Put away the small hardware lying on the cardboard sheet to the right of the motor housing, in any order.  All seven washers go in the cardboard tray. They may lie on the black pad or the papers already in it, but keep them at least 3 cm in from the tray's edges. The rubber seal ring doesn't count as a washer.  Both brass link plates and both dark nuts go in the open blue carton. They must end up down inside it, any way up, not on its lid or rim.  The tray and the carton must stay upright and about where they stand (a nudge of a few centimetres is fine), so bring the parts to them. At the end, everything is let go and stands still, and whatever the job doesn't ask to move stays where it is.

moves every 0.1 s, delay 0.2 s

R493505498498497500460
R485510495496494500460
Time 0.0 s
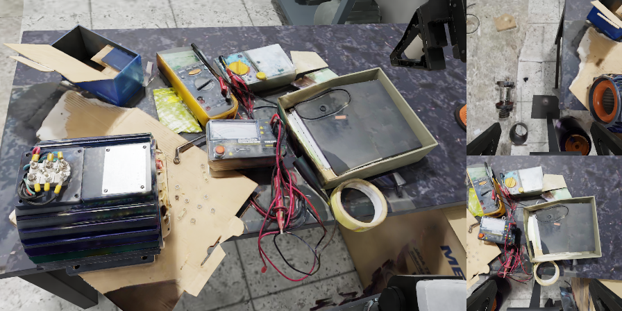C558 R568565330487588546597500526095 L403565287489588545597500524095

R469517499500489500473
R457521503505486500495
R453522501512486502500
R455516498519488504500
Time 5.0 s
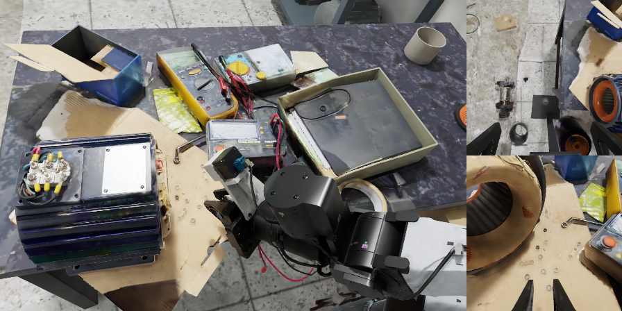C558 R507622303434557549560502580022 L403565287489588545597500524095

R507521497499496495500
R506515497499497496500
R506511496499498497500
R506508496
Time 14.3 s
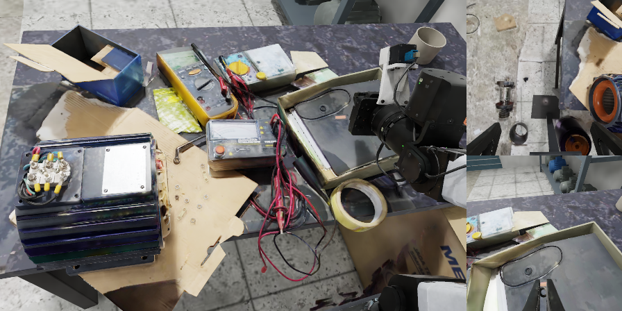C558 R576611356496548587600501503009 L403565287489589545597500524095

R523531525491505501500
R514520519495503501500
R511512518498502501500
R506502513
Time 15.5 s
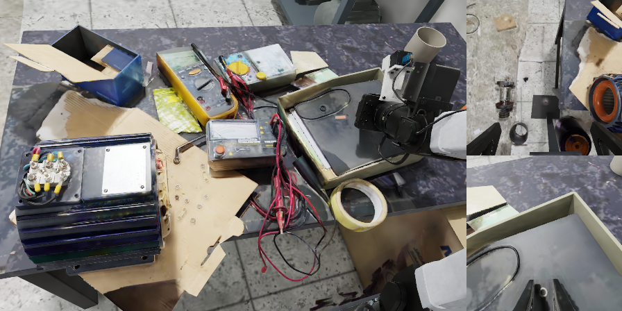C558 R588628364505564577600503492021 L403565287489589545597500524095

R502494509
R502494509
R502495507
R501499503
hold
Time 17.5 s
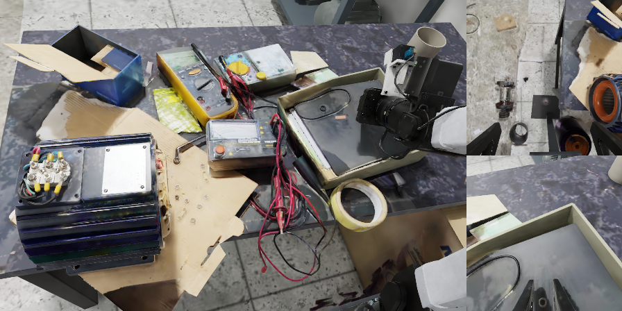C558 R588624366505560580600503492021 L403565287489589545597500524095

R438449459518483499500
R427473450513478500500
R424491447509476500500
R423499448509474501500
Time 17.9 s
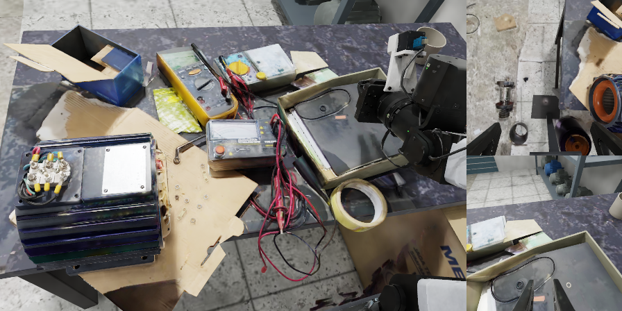C558 R571604355491541591600501509021 L403565287489589545597500524095

R423497450511473502500
R426496450512473503500
R428494449514473504500
R432499445512473504500
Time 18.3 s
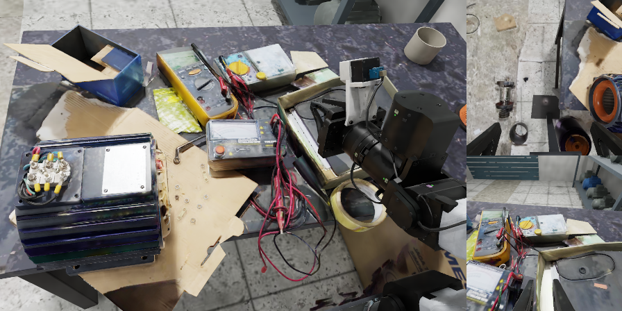C558 R543605338461534585591500542021 L403565287489589545597500524095

R436504443510474504500
R440510440506474502500
R443516439503474500500
R452527443498476495500
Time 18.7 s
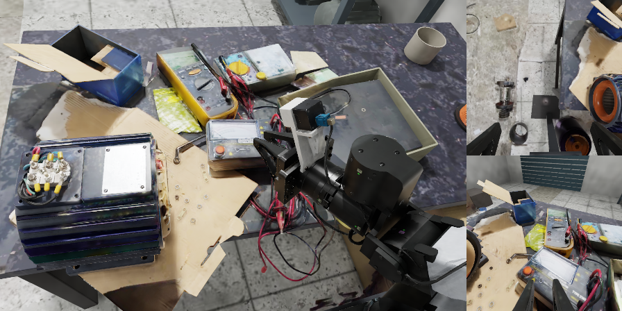C558 R518607319432527568570499571021 L403565287489589545597500524095

R461538448495479490500
R478543465494487488500
R489538479495493488500
R496525494497499492500
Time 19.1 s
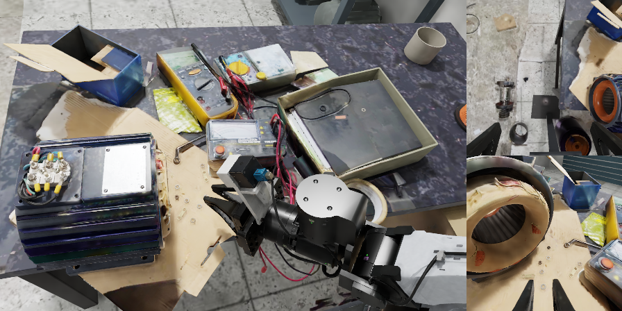C558 R503622300421543543547498588021 L403565287489589545597500524095

R498515501499501495500
R498504502
R499498502
R498494502502501502500
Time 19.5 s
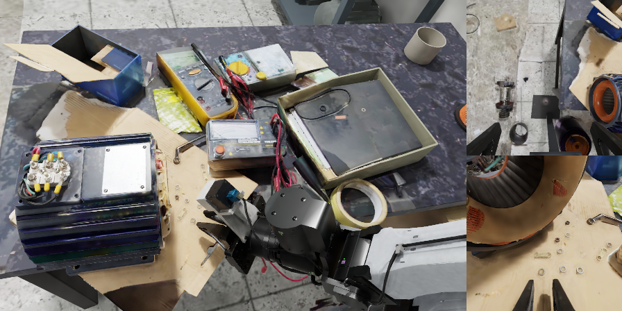C558 R503632298425554539545498589021 L403565287489589545597500524095

R498494502502501502500
R498493502503501502500
R499494502502501502500
R499495501502501502500
R499495501502501502500
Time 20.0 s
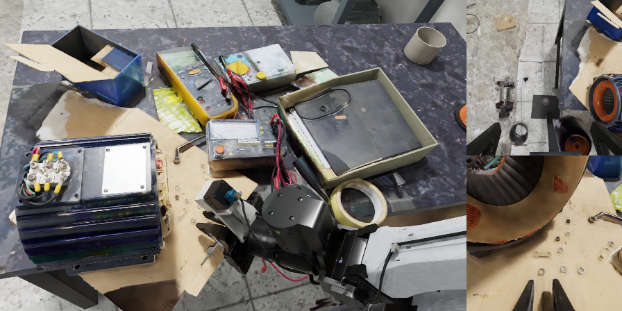C558 R503632298425554539545498589021 L403565287489589545597500524095

R499494501502501502500
R499495501502501502500
R499495501502501502500
R499495501502501502500
R499495501502501502500
R499495501502501502500
R500495501
R500497500
R501498500
R501498500
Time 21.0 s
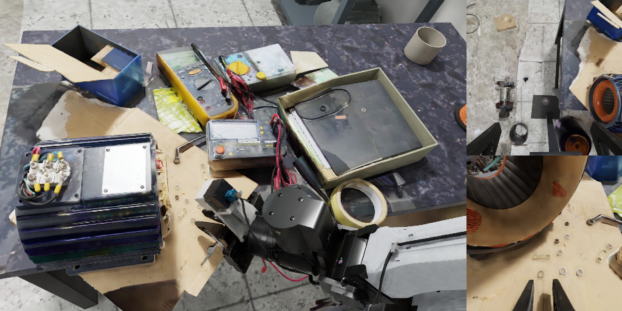C558 R503631298425552540546498589021 L403565287489589545597500524095

hold
hold
hold
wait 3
R502501499
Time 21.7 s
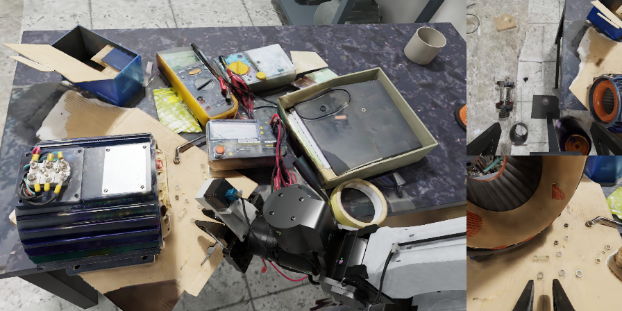C558 R503630299424551541546498589021 L403565287489589545597500524095

R502502499
R502503499
R502503499
R502503499
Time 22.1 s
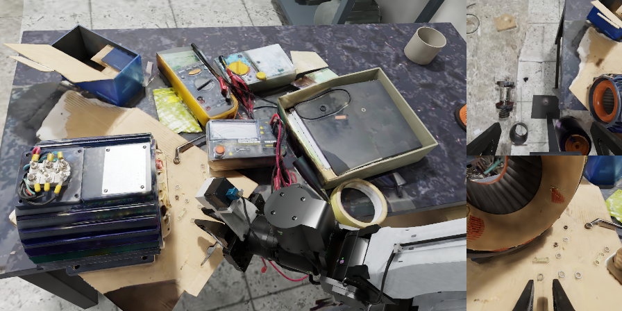C558 R502630299424551541546498589021 L403565287489589545597500524095

R496506500499499498500
R491508501499499497500
R488511502498499496500
R486509504499499497500
R490510504498500497500
R494513502498500496500
R499515500497500494500
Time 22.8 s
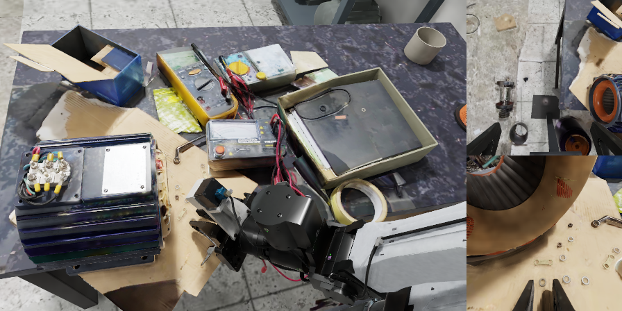C558 R500633299426555539545497589021 L403565287489589545597500524095

R502516498497500494500
R504515497497500494487
R505515497497500494487
R505515496497499494493
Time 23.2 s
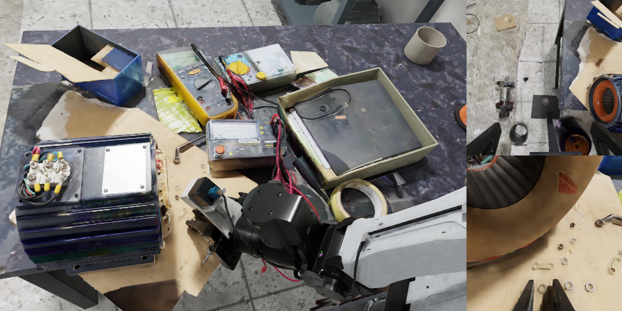C558 R499634300427556539546497589015 L403565287489589545597500524095

R505514496497499494500
R505515496497499494500
R505515496497499494500
R501505498499499498500
R497496500500499501500
R502492497501499502500
R507487495502499504500
R512487492502499504500
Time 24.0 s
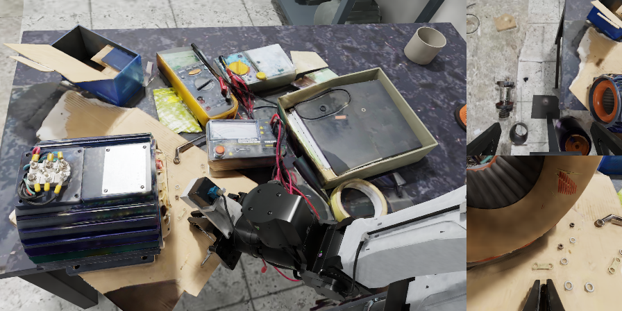C558 R499634300426555540546497589009 L403565287489589545597500524095

R515494491501499502500
R511501493
R507506495
R505509496498499497500
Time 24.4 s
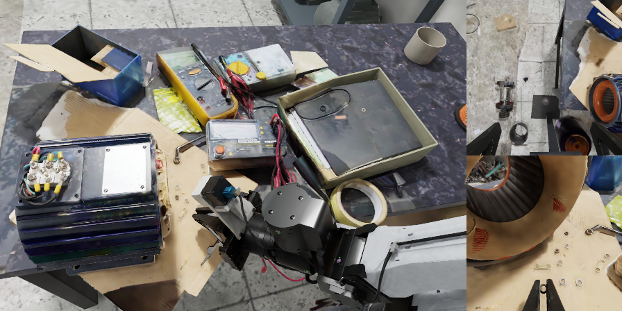C558 R501627299423548542546497589009 L403565287489589545597500524095

R505509496498499497500
R505509496498499497500
R505509496498499497500
R505509496498499497500
R504508496499499497500
R504507497
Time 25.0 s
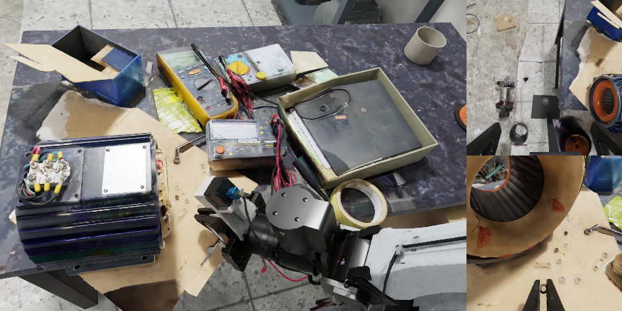C558 R502628298423548541546497589009 L403565287489589545597500524095

R502505498
R501504498
R501504498
R501504498
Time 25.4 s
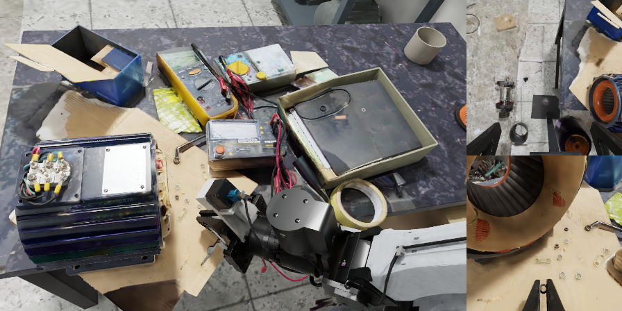C558 R502629298423549541546497589009 L403565287489589545597500524095

R501504498
R501504498
R501503498
R501503499
R501503499
R500502499
R500502499
R500502499
R500502499
R500502499
R501502500
R501502500
R500494500500500502500
R499487500501500504500
R505472508503504509500
R510460516504507512500
R526457534504516512500
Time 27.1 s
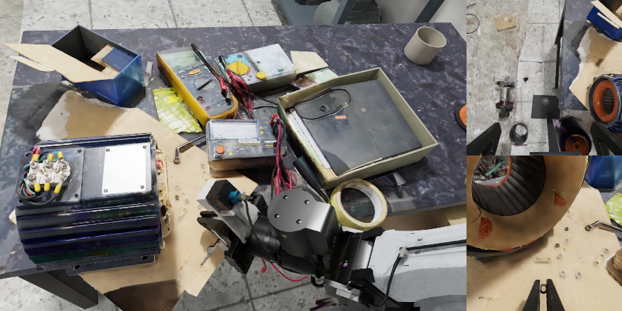C558 R502626298422547542545497589009 L403565287489589545597500524095

R539460550503523511500
R550470559499528507500
R554477561496529504500
R554478561495529502500
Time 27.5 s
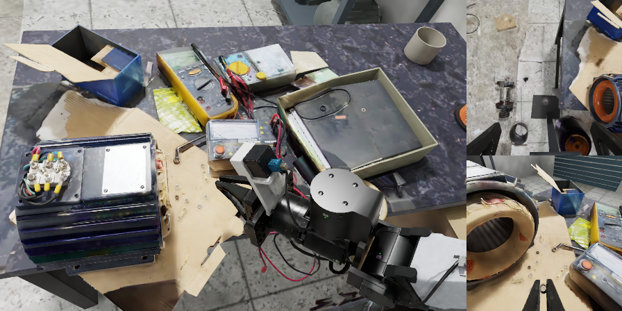C558 R513611312428532562564498577009 L403565287489589545597500524095

R554472563496529503500
R557478562496529502500
R561487560496528501500
R564501556493527500500
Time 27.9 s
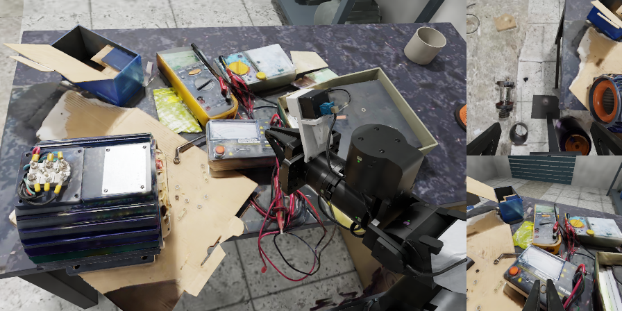C558 R533605333453533582587500550009 L403565287489589545597500524095

R566506554492526500500
R566513551490524500500
R565512550491523501500
R560520543491520501500
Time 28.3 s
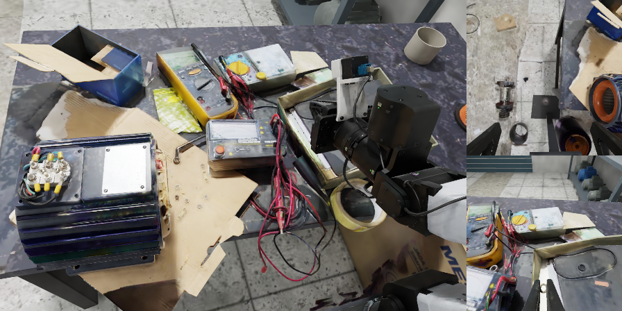C558 R556611350481545587598500521009 L403565287489589545597500524095

R555527536490518501500
R544528526491514502500
R536523521493511502500
R526513517496508502500
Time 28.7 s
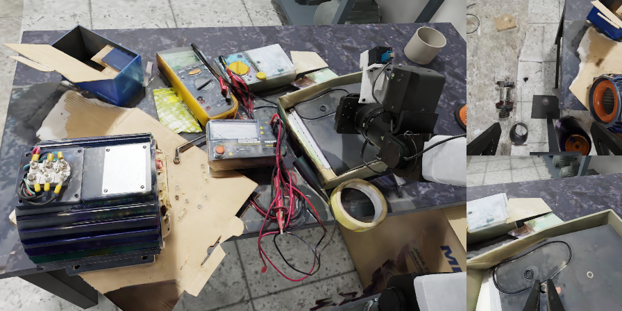C558 R575623360499558581600501500009 L403565287489589545597500524095

R520507514498506502500
R512500512500504502500
R507496509501503502500
R504494508502502501500
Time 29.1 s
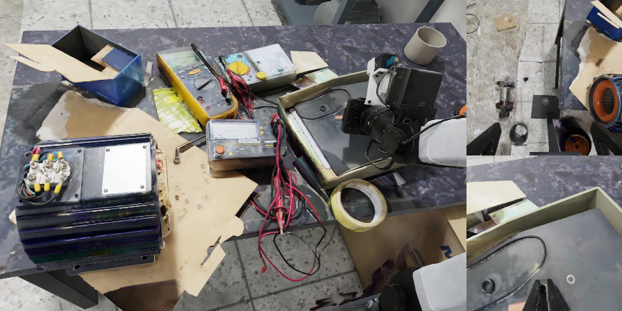C558 R581629362504563577600501494009 L403565287489589545597500524095

R504494508502502501500
R504493508502502501513
R504493508502502502513
R503493508502502502509
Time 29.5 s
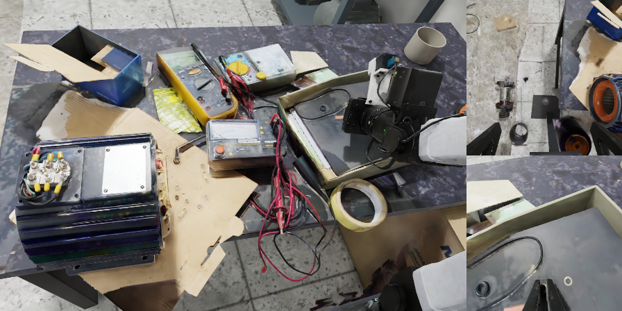C558 R581629362504563577600501494012 L403565287489589545597500524095

R504493508502502501500
R504493508
R504493508
R504493508
R503493507
R503495506
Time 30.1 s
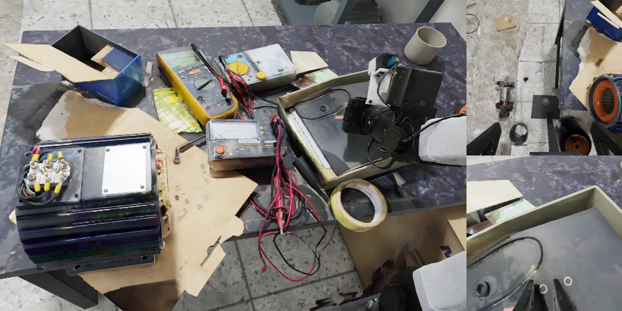C558 R581628363504563578600501494021 L403565287489589545597500524095

R503498503
R503500502
R502499502
R502499502
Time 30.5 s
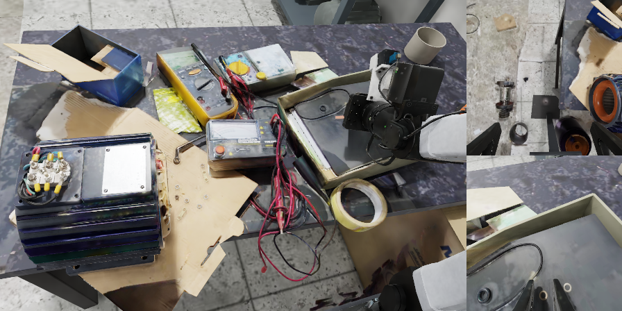C558 R582627364505562578600501493021 L403565287489589545597500524095

R502499502
R502499502
R502499501
R502499502
R502499502
R502499502
R502499501
R502499502
R502499501
R502499501
R502499501
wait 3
R499492499502500501500
R496485496504499501500
R489469490509499500500
R484453483514498500500
R469448470517497502500
R455451462517495503500
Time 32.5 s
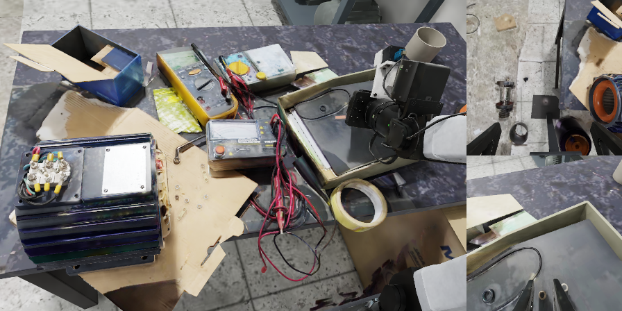C558 R581622363505558581600502493021 L403565287489589545597500524095

R443469455513493506500
R439484452509492507500
R439499450504491508500
R440507450501490508500
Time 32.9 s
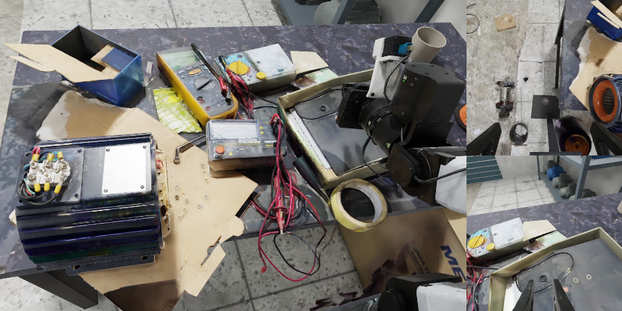C558 R561604351491539592600508506021 L403565287489589545597500524095

R442510450499489508500
R443511451498489507500
R445516450496488504500
R446520449495487502500
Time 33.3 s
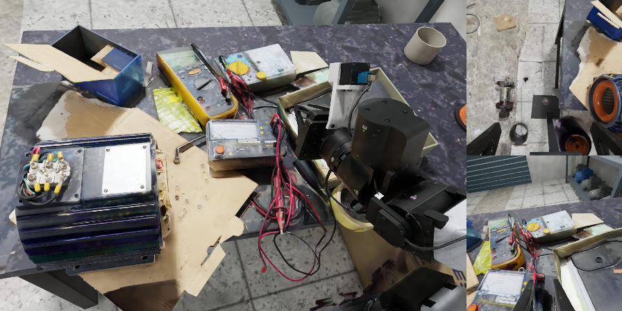C558 R537604335470536588595516526021 L403565287489589545597500524095

R449527447493485497500
R451534446492484492500
R460540453493485487500
R465539460494486485500
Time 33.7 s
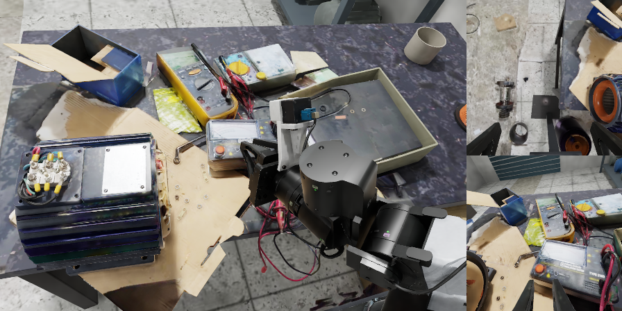C558 R517609319452541578588518544021 L403565287489589545597500524095

R478534476496492486500
R486530486497495488500
R496523495498499491500
R499517498499500493500
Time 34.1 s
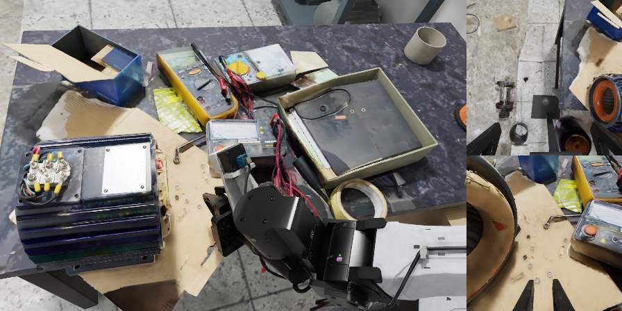C558 R505626305449558564581507558021 L403565287489589545597500524095

R499506499501500497500
hold
R499498499
R499498499
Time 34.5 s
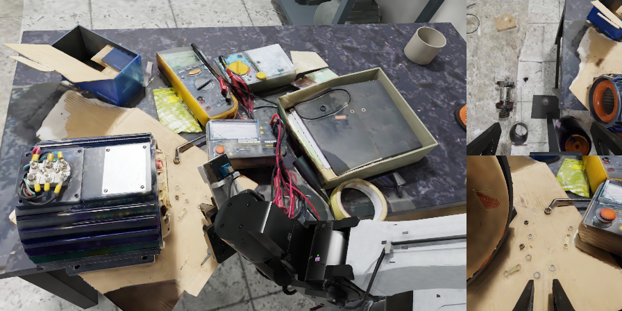C558 R505630305453563562581503558021 L403565287489589545597500524095

R499498500
R500497500
R500497501
R500497501
R500497501
R500497500
R500497500
R499497500
R500497500
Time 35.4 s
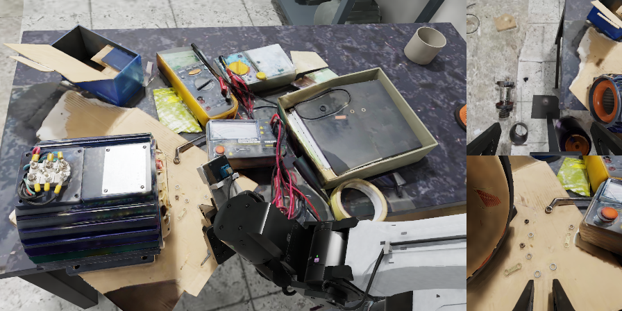C558 R505631304453563562581503558021 L403565287489589545597500524095

R500497500
R500497500
R499497500
R499497500
R499497500
R500497501
R499497501
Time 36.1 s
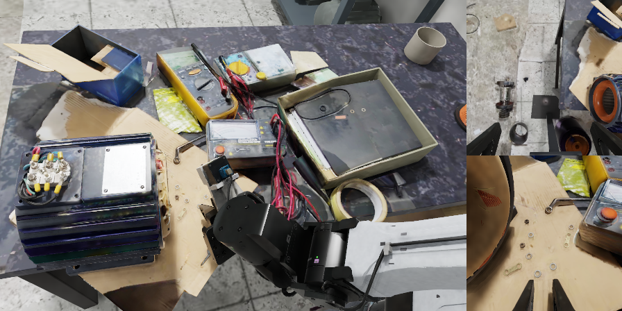C558 R505631304453562563581502558021 L403565287489589545597500524095

R499498500
R499498500
R500498500
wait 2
R495499502
R490499505500501500500
R488503506500501498500
R488505507499501497500
R495511504499501496500
